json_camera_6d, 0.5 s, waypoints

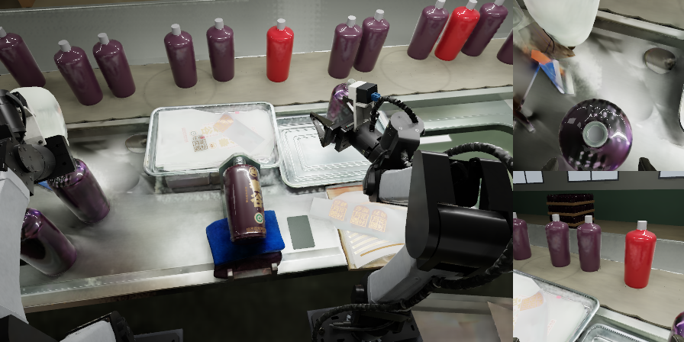R 164 -138 727, -56 -67 49, 83 -45 34, 92. L -383 -21 615, -30 -8 95, 91 -33 25, 51. Camera 711, 1 -60 -80
{"right": {"position": [0.164, -0.138, 0.727], "rotation": [0.007, -0.591, -0.806, 0.827, -0.450, 0.337], "gripper": 0.092}, "left": {"position": [-0.383, -0.021, 0.615], "rotation": [-0.295, -0.940, -0.169, 0.909, -0.331, 0.255], "gripper": 0.051}}

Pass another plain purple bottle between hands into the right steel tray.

{"right": {"position": [0.059, -0.129, 0.700], "rotation": [0.003, -0.610, -0.792, 0.629, -0.615, 0.476], "gripper": 0.093}, "left": {"position": [-0.397, -0.018, 0.658], "rotation": [-0.297, -0.939, -0.174, 0.907, -0.335, 0.257], "gripper": 0.052}}
